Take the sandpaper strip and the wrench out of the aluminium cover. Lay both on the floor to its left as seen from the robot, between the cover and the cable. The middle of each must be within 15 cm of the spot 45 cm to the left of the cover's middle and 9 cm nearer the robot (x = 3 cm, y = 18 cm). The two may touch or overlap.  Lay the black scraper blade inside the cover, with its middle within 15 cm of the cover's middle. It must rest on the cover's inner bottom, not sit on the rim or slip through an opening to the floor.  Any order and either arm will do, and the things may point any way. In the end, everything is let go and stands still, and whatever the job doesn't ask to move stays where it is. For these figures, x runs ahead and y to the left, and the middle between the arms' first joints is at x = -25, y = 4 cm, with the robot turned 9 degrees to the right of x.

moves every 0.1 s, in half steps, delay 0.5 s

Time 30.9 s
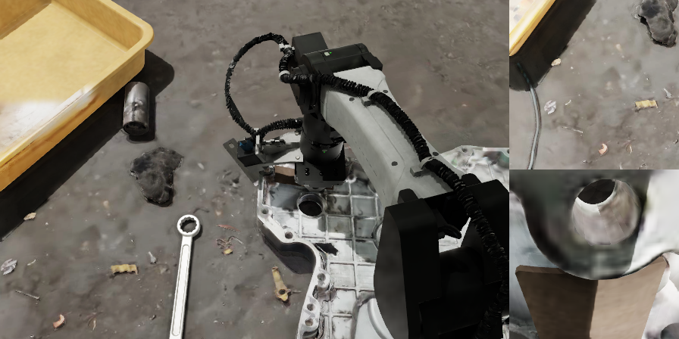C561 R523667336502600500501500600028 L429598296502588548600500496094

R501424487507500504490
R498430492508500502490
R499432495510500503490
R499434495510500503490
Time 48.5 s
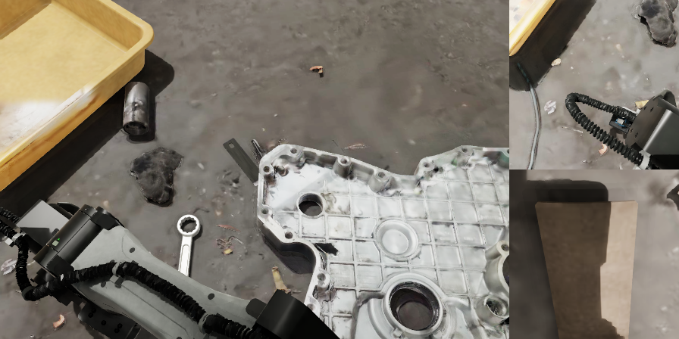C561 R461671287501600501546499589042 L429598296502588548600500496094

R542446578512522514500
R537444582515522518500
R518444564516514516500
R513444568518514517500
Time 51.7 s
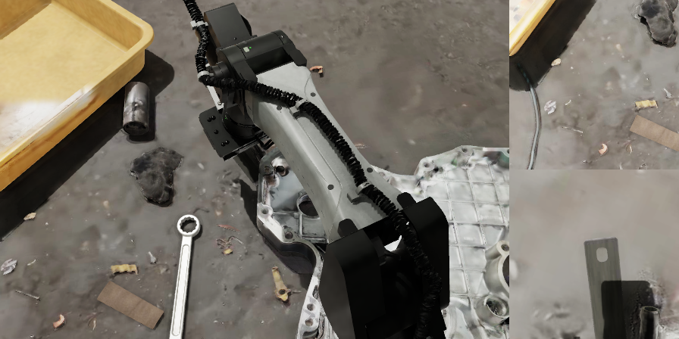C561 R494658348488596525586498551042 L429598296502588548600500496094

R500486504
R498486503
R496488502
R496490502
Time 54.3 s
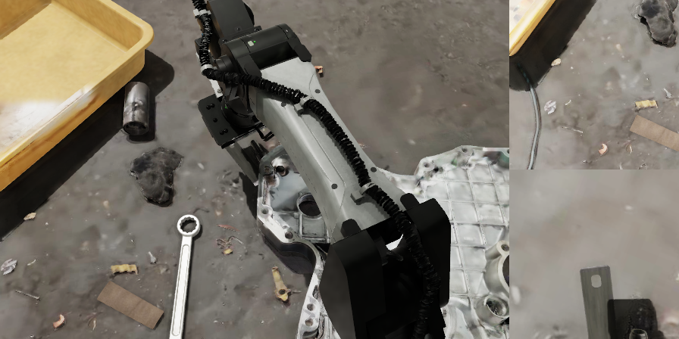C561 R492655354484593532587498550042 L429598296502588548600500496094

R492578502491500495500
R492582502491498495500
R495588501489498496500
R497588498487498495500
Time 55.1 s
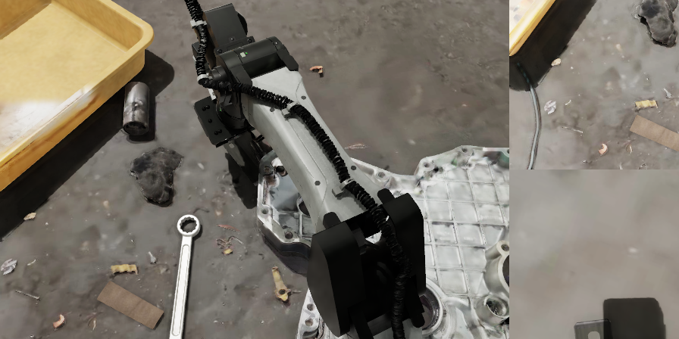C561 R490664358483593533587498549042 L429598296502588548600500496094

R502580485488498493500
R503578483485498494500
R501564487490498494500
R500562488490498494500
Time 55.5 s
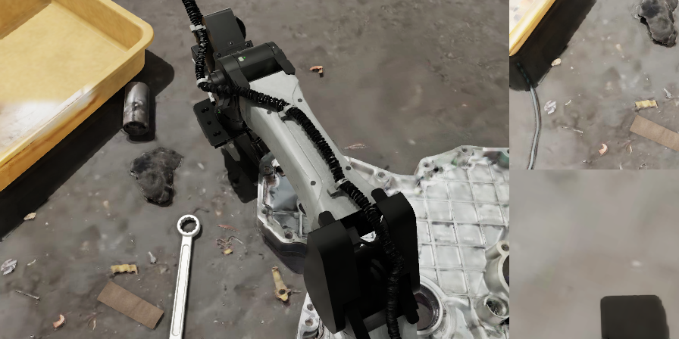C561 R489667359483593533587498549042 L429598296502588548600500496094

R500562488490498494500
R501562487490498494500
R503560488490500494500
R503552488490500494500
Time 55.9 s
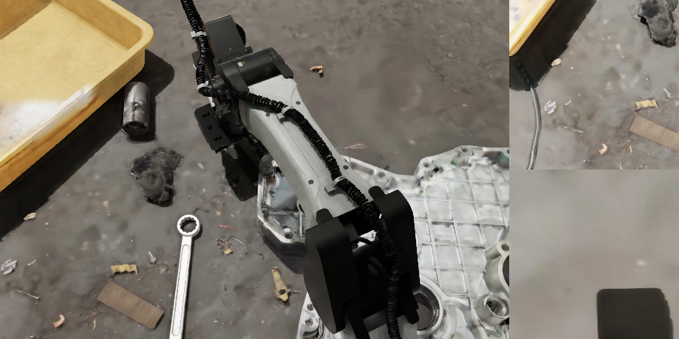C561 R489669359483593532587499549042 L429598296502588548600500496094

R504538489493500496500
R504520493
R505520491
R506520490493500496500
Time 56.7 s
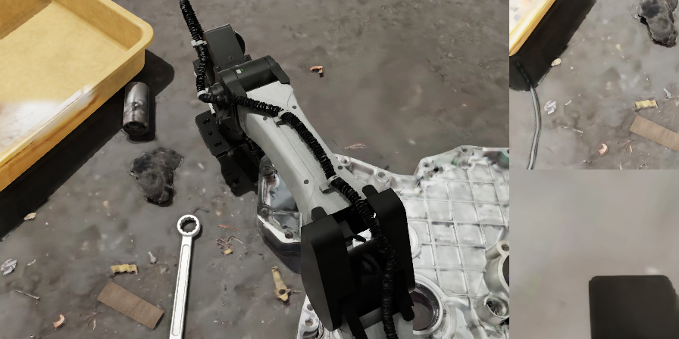C561 R489674359484594531587499549042 L429598296502588548600500496094

R505518487493500496500
R505518487493500496500
R505518487493500496500
R505510487493494496500
R505504484493488496500
R502496485493484496500
R503488483493480496500
R503492483493482496500
R501496482492484498500
R501498482494488499500
R501500482494490499500
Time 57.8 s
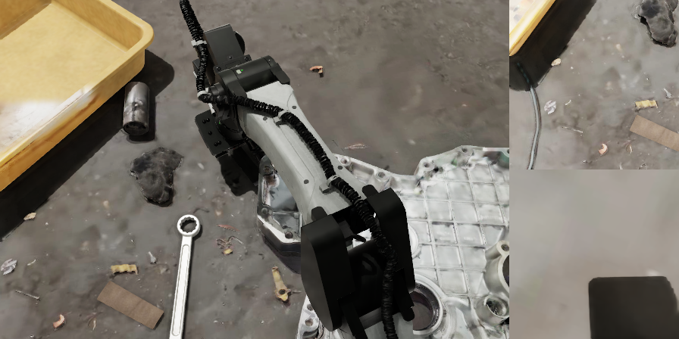C561 R489674359483594531586499550042 L429598296502588548600500496094

R501504482493492500500
R501508482494492499500
R503510483494492499500
R503514483494494499500
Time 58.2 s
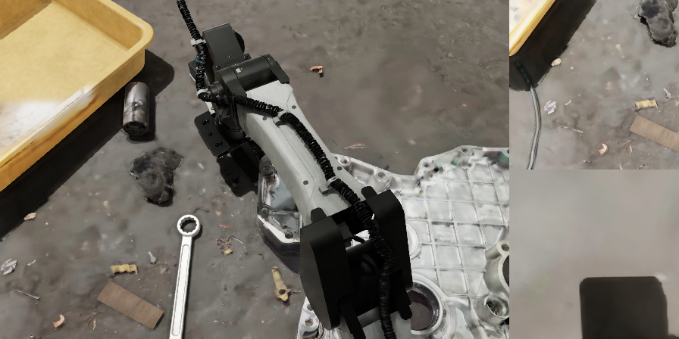C561 R489674359483594530584497555042 L429598296502588548600500496094

R505512484492494498500
R503512483492494498500
R505512484492494498500
R505512484492494498500
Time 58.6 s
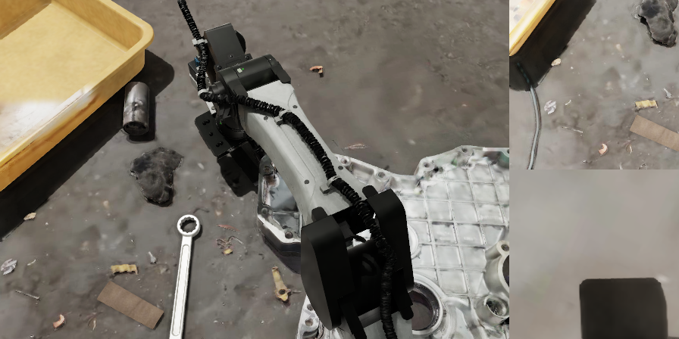C561 R489674359482594530583498556042 L429598296502588548600500496094

R503512483492494498500
R503512483492494498500
R503512483492494498500
R503512483492494498500
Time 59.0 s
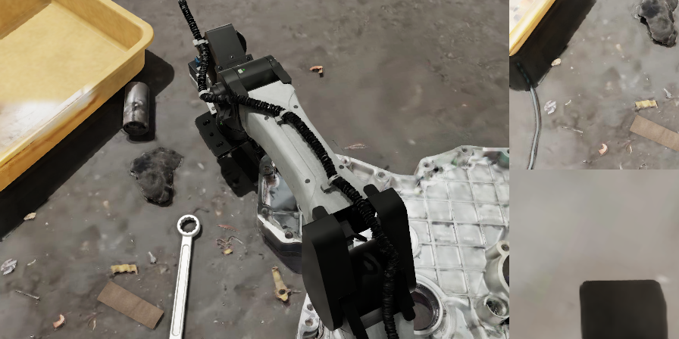C561 R489674359482594530583498556042 L429598296502588548600500496094

R503512483492494498500
R503512483492494498500
R505512484492494498500
R505512484492494498500
R503512483492494498500
R506490478490494497500
R509466473490494497500
R512444468490494494500
R511424469491494495500
R506424482
R504434489
R502448492
R501456498505496503500
R497454505509496505500
R497454505509496505500
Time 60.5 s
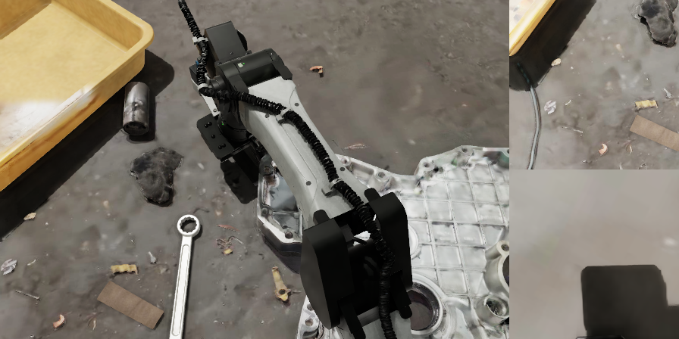C561 R490672355485596524582499557042 L429598296502588548600500496094

R495450504509498505500
R496448502507498504500
R496448502507498504500
R496448502507498504500
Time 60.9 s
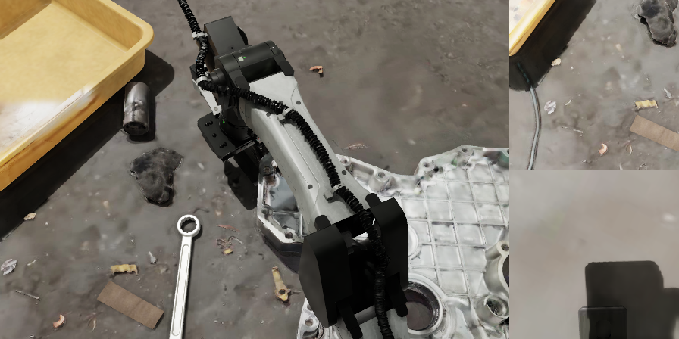C561 R491671354486597521582500557042 L429598296502588548600500496094

R496456507509498505500
R494462510509500505500
R493472512509500505500
R495490509505500503500
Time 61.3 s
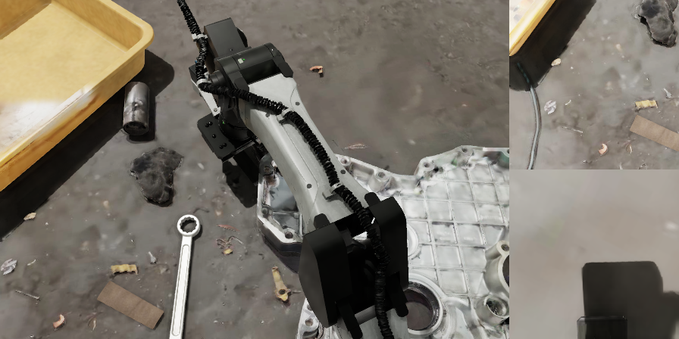C561 R491671354486597521582499558042 L429598296502588548600500496094

R497504505
R497506505
R497506505
R499506506
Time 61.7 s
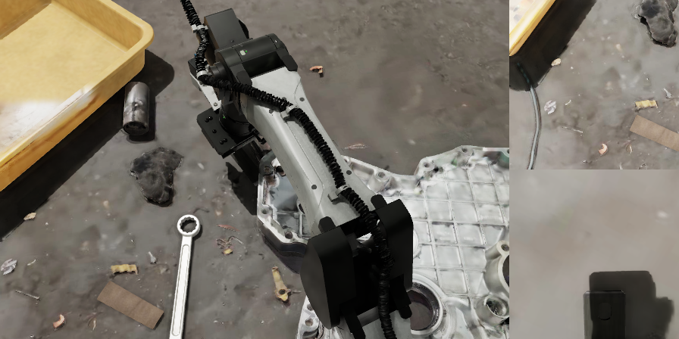C561 R491665354484596523581499558042 L429598296502588548600500496094

R499506506
R498506503
R498506503
R499508502
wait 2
R498514503
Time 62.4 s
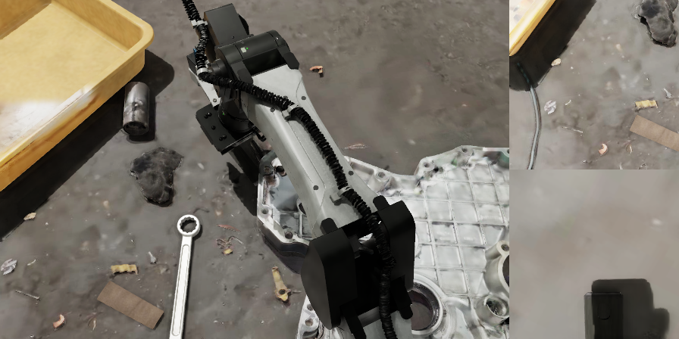C561 R491664354484596524581499558042 L429598296502588548600500496094

R496528507
R494538510
R496548511
R496554507
R498560508
R498564503495500497500
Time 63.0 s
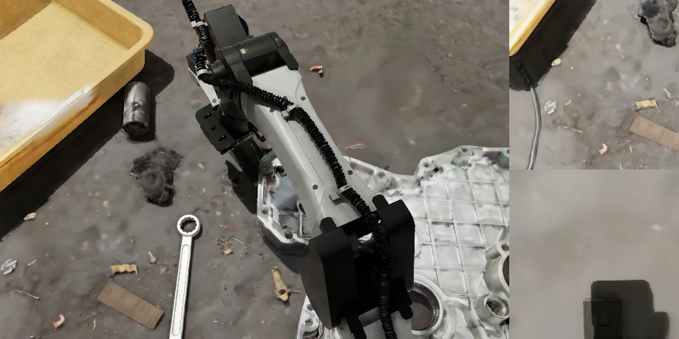C561 R490665355483595525581499558042 L429598296502588548600500496094

R498560503495500497500
R500558500493500496500
R500548500495500497500
R503550499495500497500
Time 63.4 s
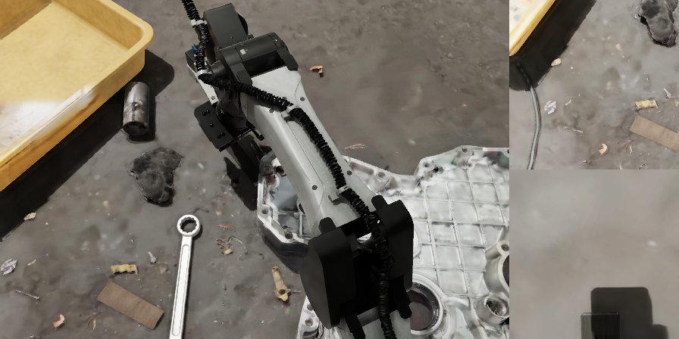C561 R490665356482595527581499558042 L429598296502588548600500496094

R502556497493500496500
R504556493491500495500
R502546497495500497500
R504544498495500497500
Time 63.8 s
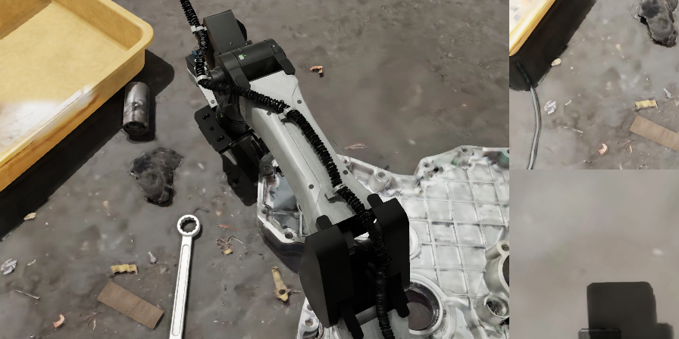C561 R489668357482595527581499558042 L429598296502588548600500496094

R506544494493500496500
R503530495
R502528497
R503528495
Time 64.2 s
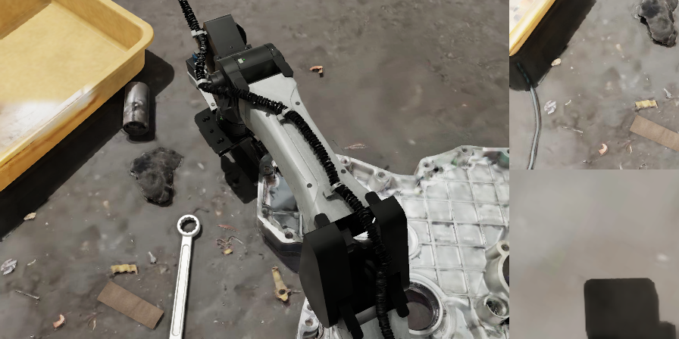C561 R489670358482595527581499558042 L429598296502588548600500496094

R503528495
R503528495
R502528497
R502526497
R502522497
R503512495
R505512496
R505512496
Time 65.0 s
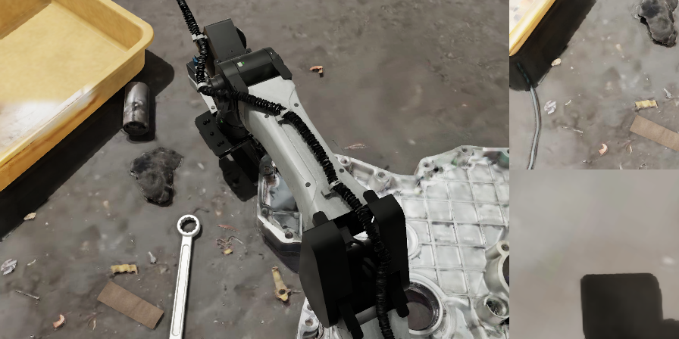C561 R489673357483595526581499558042 L429598296502588548600500496094

R503510495
R503510495
R503510495
R505510496
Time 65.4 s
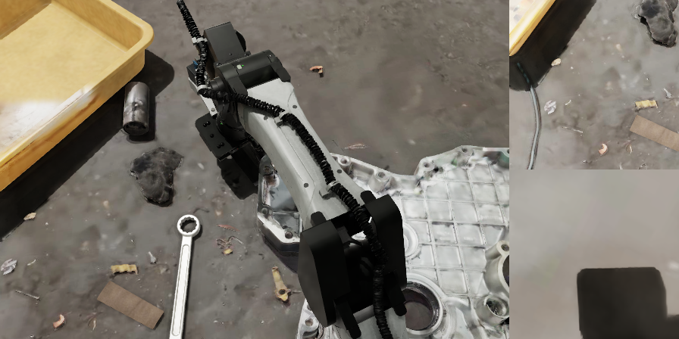C561 R489674357483595526581499558042 L429598296502588548600500496094

R505510496
R503510495
R503510495
R503510495
R504510493
R504510493498500499472
R504510493498500499472
R506510494497502498485
R505504491497502498493
R506504490495502497493
R506504490495502497493
R507504492
R506504494
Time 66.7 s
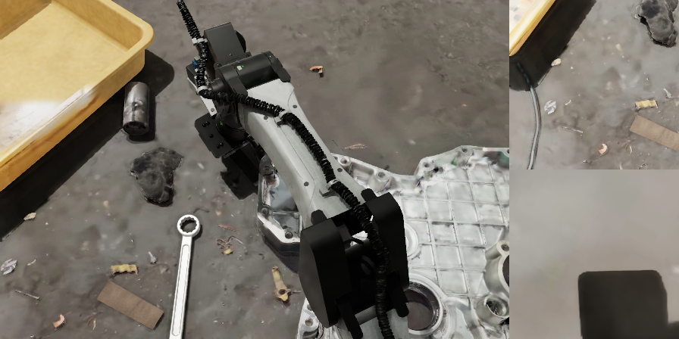C561 R488674358482595526581500559022 L429598296502588548600500496094

R506504494
R504504493
R504502493
R504504493
R506502494
R506504494
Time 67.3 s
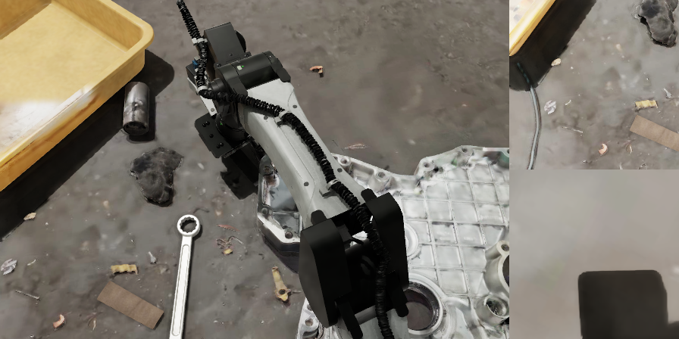C561 R488674358482595526581500559022 L429598296502588548600500496094

R504504493
R504502493
R504502493
R506502494
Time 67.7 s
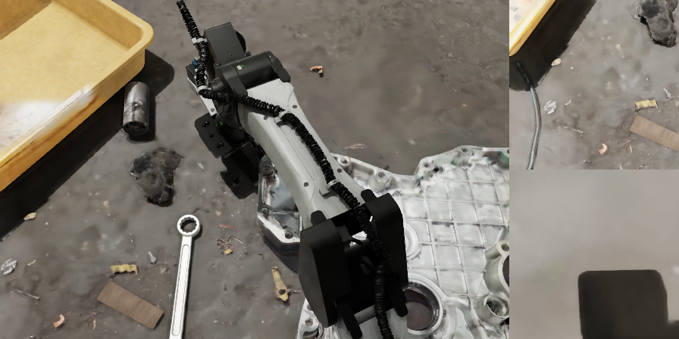C561 R488674358482595526581500559022 L429598296502588548600500496094

R506502494
R496500491498506499490
R485496486498512499490
R480496483498520499490
R473494479498522499490
R466494475500524500490
R461494472499522502490
R456496472500518504490
R454496473499516506490
R450496470498514508490
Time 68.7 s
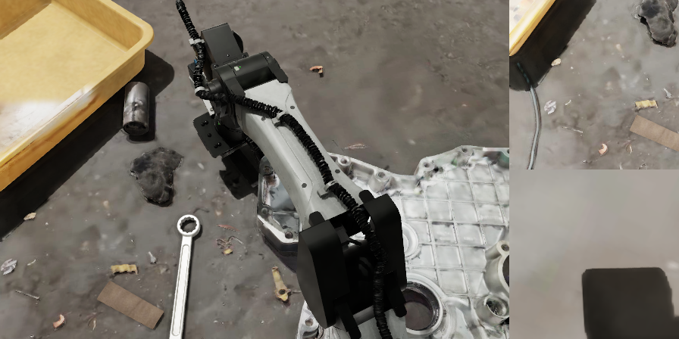C561 R489674357484595527585499553022 L429598296502588548600500496094

R447498471498512508490
R447498471498508508490
R451498476498504511522
R457498479498500511522
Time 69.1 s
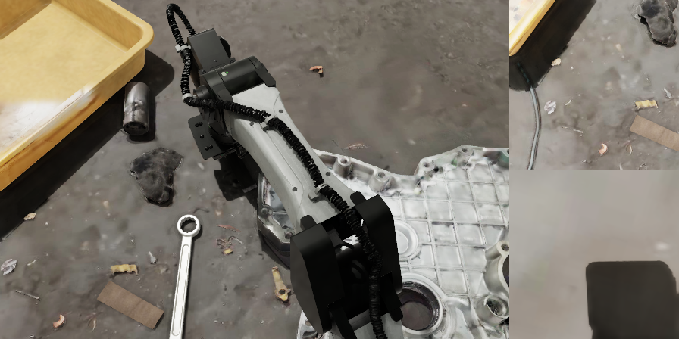C561 R488674356493595530592495539022 L429598296502588548600500496094

R461498484498496511515
R456498483497494512500
R456498483497492512500
R456498483498492511500
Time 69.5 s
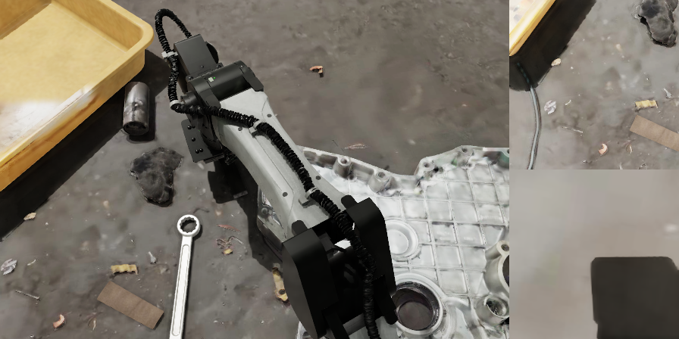C561 R487674354496595531594494532025 L429598296502588548600500496094

R456498483498492511500
R456498483498492511500
R456498483498490511500
R456498483498490511500
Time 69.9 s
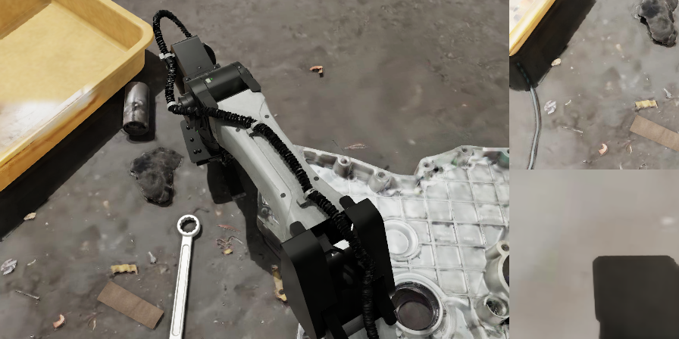C561 R487674354497595531595493530043 L429598296502588548600500496094

R456498483498490511500
R456498483498490511500
R456498483498490511500
R456498483498490511500
R456498483498490511500
R456498483498490511500
R456498483498490511500
R456498483498490511500
R456498483498490511500
R500500500500500500500
hold
R497500498
R495500497
R494476494500496504500
R492452493499494506500
R496430479498494508500
R496408472502492513500
R494392459508490518500
R498376445512490519500
R488362458522490525500
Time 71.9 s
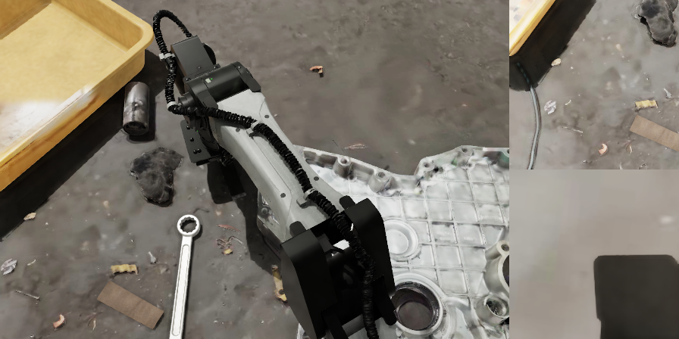C561 R487674353498595530595493529043 L429598296502588548600500496094

R491360469528492523500
R481376500531494526500
R476392525532494524500
R470408538531494523500
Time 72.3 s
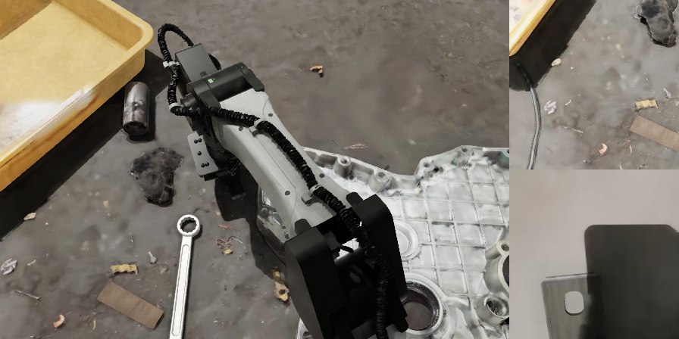C561 R491672341501598518595494531043 L429598296502588548600500496094

R469414540529494522500
R470414538529494522500
R469412540531494523500
R470414538529496522500
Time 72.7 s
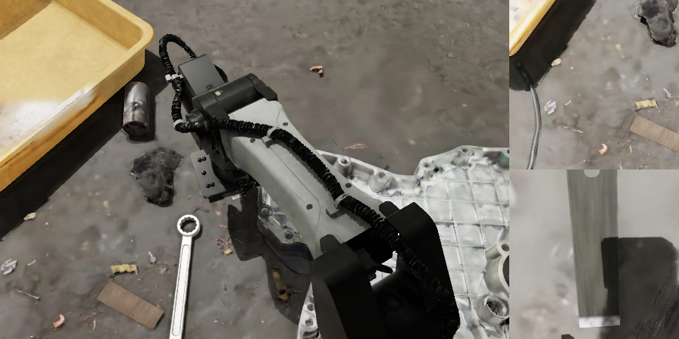C561 R494666332499599516594495533043 L429598296502588548600500496094

R471420537528496519500
R477438531523498516500
R484464523514500511500
R490486513509500505500
R496502507
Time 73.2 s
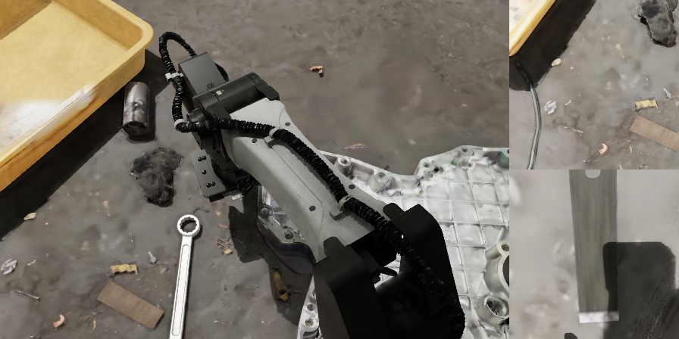C561 R493664333498598518594496534043 L429598296502588548600500496094

R498504503
R500504500
R501506498
R501506498
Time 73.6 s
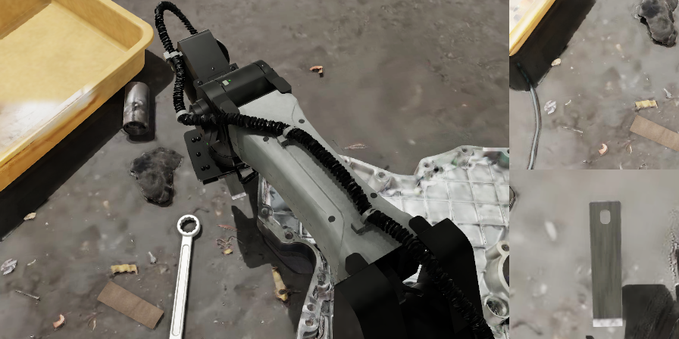C561 R490654336491595528594499535043 L429598296502588548600500496094

R501506498
R502506497
R501506498
R499506497
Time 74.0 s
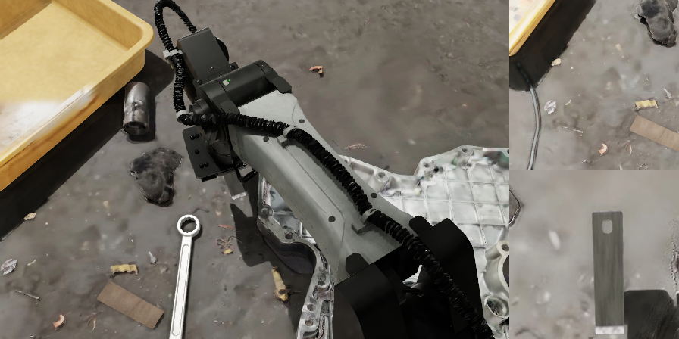C561 R490654337490595530594499535043 L429598296502588548600500496094

R501504498
hold
R496524519492504498500
R489544535486508496500
R488562544484508495500
R498584531479510492500
R514572504477508491500
R518562497482508494500
R515552498489508496500
R511550502490508497500
R511558502490506497500
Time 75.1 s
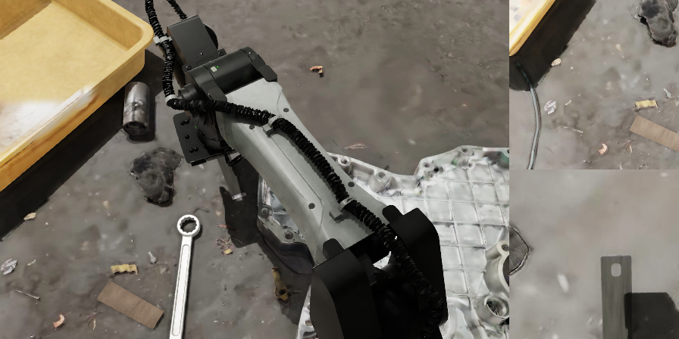C561 R486657344489595531594499534043 L429598296502588548600500496094

R510564503492506498500
R509562505492506498500
R509554505494506499500
R509548505494506499500
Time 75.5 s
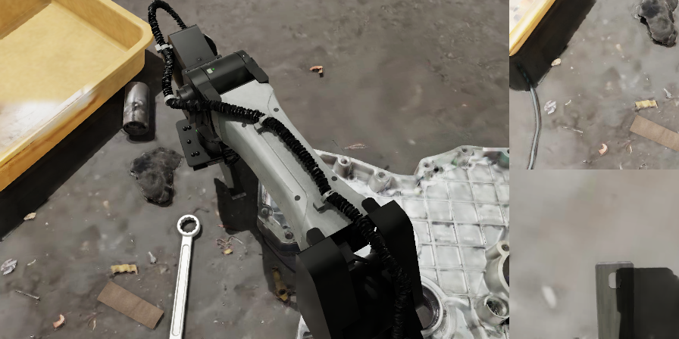C561 R486663345492596526594499534043 L429598296502588548600500496094

R510548503494506499500
R511550502494506499500
R512552500492506498500
R511550502492506498500
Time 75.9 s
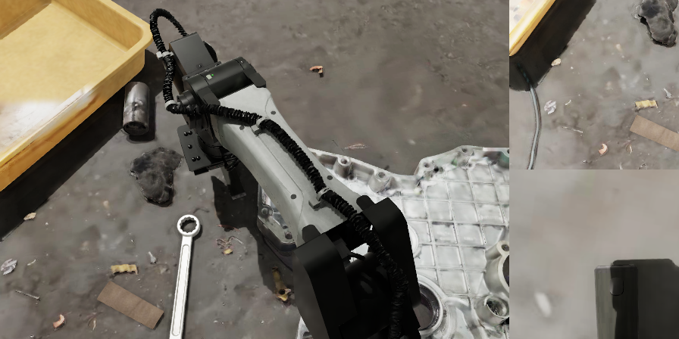C561 R486667345493597524594499533043 L429598296502588548600500496094

R510546503494506499500
R510546503494506499500
R511544502494506499500
R512542500492506498500
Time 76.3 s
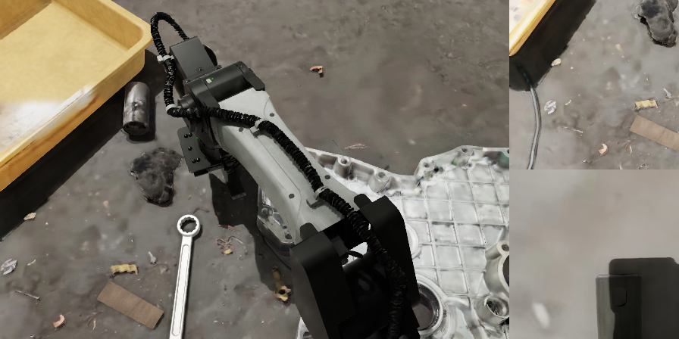C561 R486669345493597525594499533043 L429598296502588548600500496094

R512542500492506498500
R512540500492506498500
R512540500492506498500
R510534499494506499500
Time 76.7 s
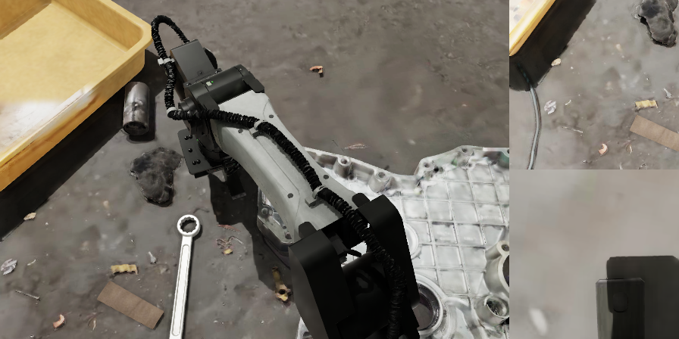C561 R486670346492596525594499533043 L429598296502588548600500496094

R505518499
R500506500
R499506497
R500506496
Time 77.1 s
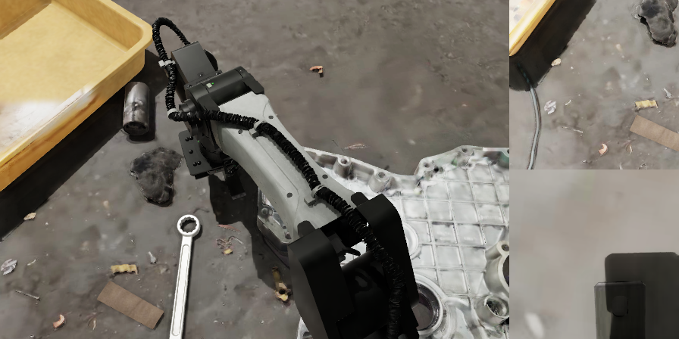C561 R487672346493597524594499533043 L429598296502588548600500496094

R500506496
R500506496
R500506496
R500506496
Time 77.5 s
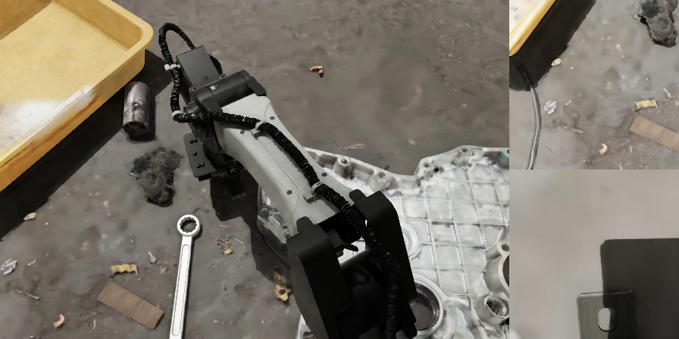C561 R487674346493597523595500531043 L429598296502588548600500496094

R500506496
R500506496
R500506496
R502506497498496499500
R504508498498494499500
R504508498498494499471
R505508499498494499471
R505508496497494498485
R506508494497494498492
R506508494497494498492
R506508494497494498492
R506508494497494498490
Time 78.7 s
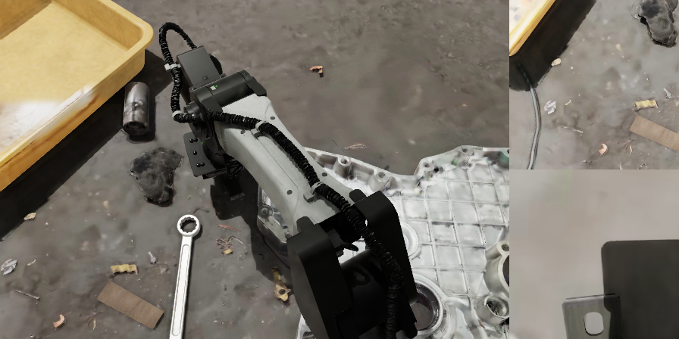C561 R487674346493597524595500530023 L429598296502588548600500496094

R506508494497494498490
R506508494497494498490
R506508494497494498490
R506508494497494498490
R506508494497494498490
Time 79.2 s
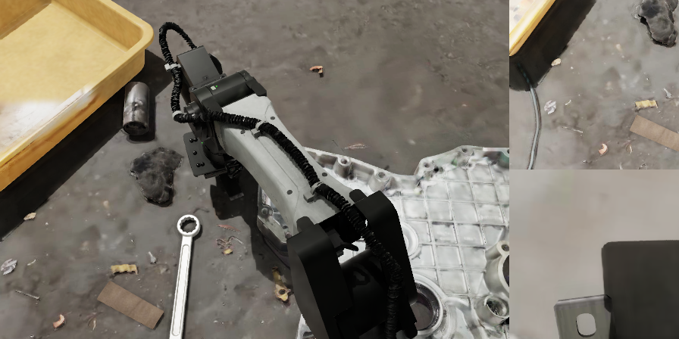C561 R487674346493597524595500531023 L429598296502588548600500496094

R506508494497496498490
R506508494497496498490
R506508494497496498490
R506508494
R506508494497496498490
R506508494
R506508494
R504508493497496498514
R501508494497496498507
R501506494
R504508493
R502506492498482496500
R500506493498468496500
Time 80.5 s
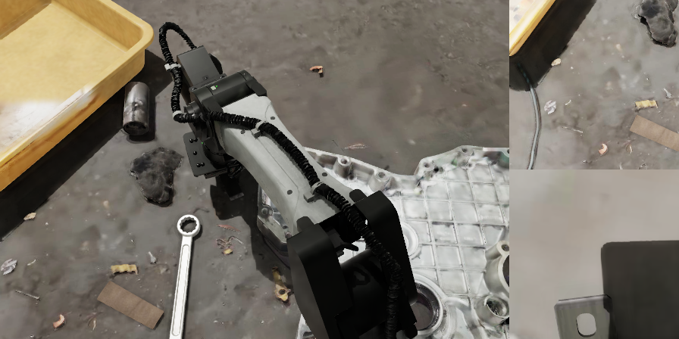C561 R487674346493597524595500531024 L429598296502588548600500496094

R501506491498472496500
R501506494497480498500
R502506492497488498485
R502506492497492498485
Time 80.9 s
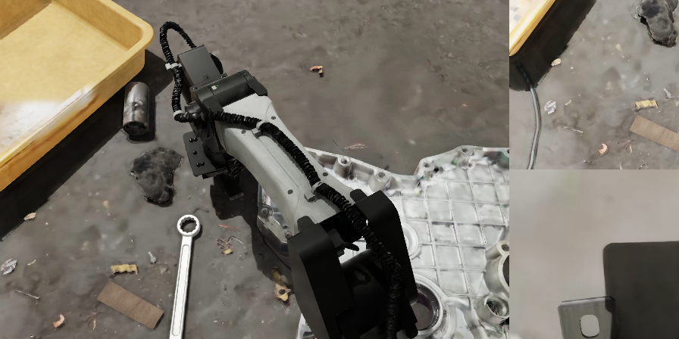C561 R487674346492597523595500532030 L429598296502588548600500496094

R502506492497494498492
R503506490497496498493
R503506490497496498493
R503506490497496498493
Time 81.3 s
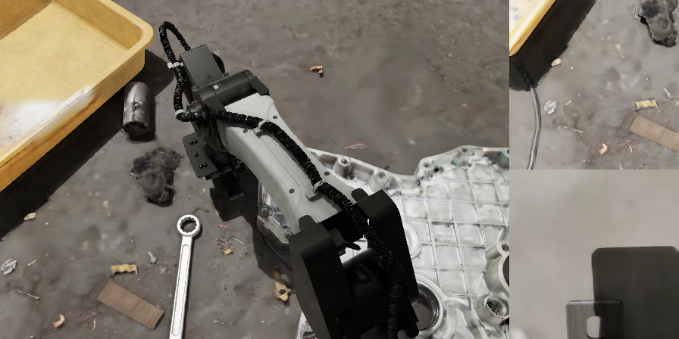C561 R487674347490597523591500542026 L429598296502588548600500496094

R505506491
R505506491
R503506490
R505506491
